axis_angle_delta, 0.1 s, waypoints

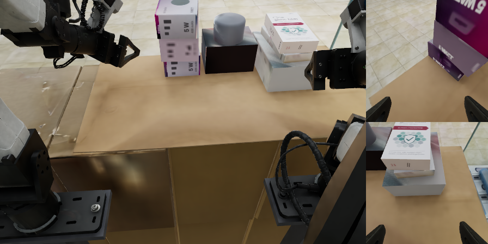R 212 -302 112, 80 0 -59, 0 -100 0, 94. L 391 138 97, 66 -56 -50, -66 -75 -2, 93. Camera -206 10 409, 71 -2 -70, -6 -100 -3

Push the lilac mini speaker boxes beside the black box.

right position: 0.0 0.0 -0.1; rotation: 0.70 0.69 0.18 1.0; gripper: 9.4
left position: -1.2 0.1 0.6; rotation: -0.13 0.46 -0.88 3.9; gripper: 9.4
